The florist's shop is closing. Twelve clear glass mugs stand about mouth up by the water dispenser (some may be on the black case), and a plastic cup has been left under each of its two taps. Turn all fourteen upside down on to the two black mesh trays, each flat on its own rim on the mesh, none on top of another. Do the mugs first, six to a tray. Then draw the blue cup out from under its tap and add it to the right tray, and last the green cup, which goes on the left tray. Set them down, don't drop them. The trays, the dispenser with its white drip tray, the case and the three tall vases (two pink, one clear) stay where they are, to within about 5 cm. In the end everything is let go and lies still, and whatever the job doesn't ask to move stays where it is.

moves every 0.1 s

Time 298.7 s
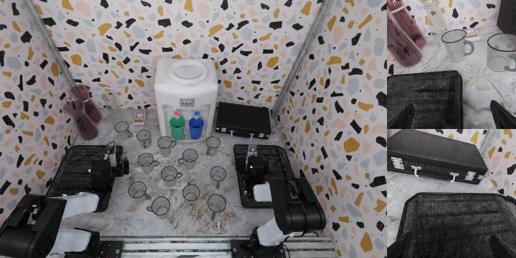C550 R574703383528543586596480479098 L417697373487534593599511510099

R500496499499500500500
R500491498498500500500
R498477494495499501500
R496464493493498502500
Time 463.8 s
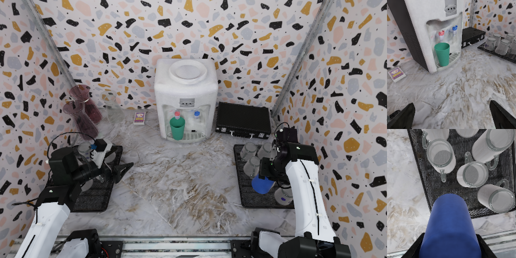C550 R575677342508598520597497475059 L441661351568527568572493431097

R501536504
R502541508505500499490
R502539511506500499490
R502535513507500499490
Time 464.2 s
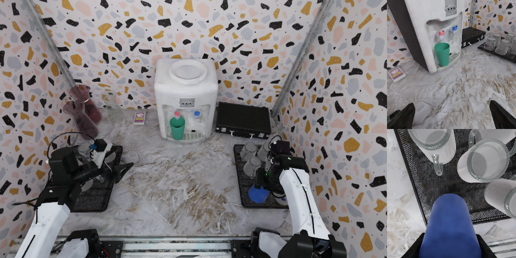C550 R575692339508598517597497474059 L441661351568527568572493431097

R502526514507500499490
R502521513506500499490
R502513512505500499490
R501509510504500499490
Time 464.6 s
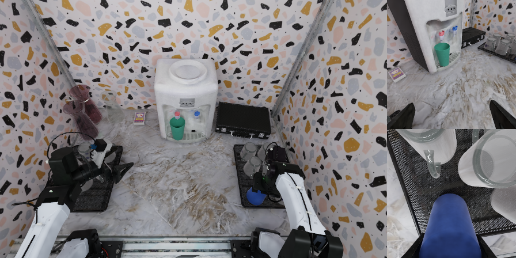C550 R575700340508598519597497474059 L441661351568527568572493431097

R501505508503499499490
R501504506
R501503504501500500520
R500503503501499500520
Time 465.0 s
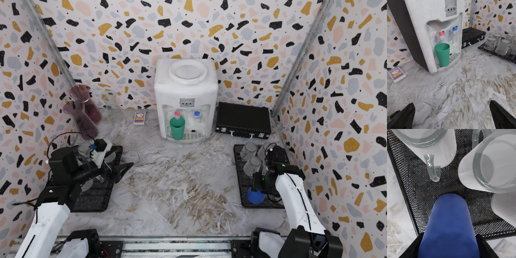C550 R575700341508598520596497474070 L441661351568527568572494431097

R500503503501499500515
R500502503
R500501504
R500500503
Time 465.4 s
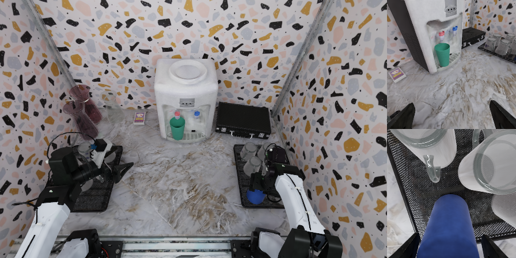C550 R575701341508597521596497474077 L441661351568527568572494431097

R500490500
R499481497498500500500
R495461500500499499514
R491444505503498498514
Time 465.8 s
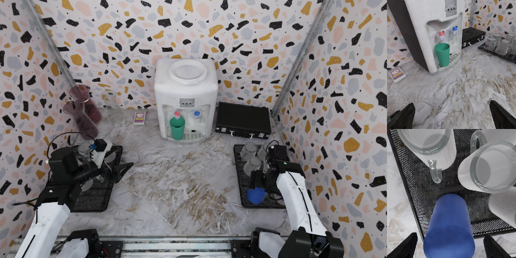C550 R575694342509597522597497474087 L441661351568527568572494431097

R473445526517492496508
R458454543528488494500
R442471555534485495500
R436479567538486497500
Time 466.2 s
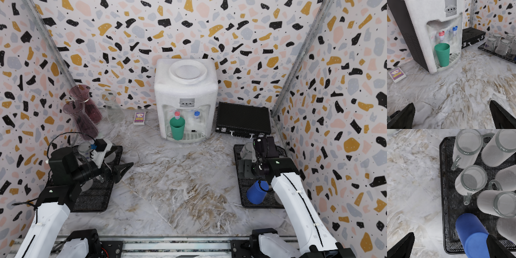C550 R560682354506588547600498492091 L441661351568527568572494431097

R431488570539486500500
R427489571541486502500
R425489568542486505500
R423486565543486508500
